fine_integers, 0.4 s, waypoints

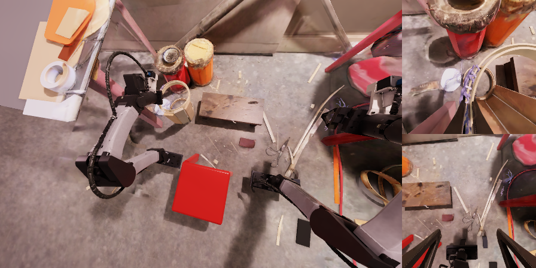R 276 -361 317, 48 -1 -88, -1 -100 1, 93. L 336 369 159, 60 3 -80, 4 -100 0, 9. Camera 67 19 730, 17 14 -98, 21 -97 -11
27591,-36056,31652,30334,-163,7726,9320,33628,36910,15864,-29653,-587,-9822,910

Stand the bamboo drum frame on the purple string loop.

27589,-36054,31656,30334,-162,7728,9320,33628,36910,15864,-29729,-566,-9730,4494
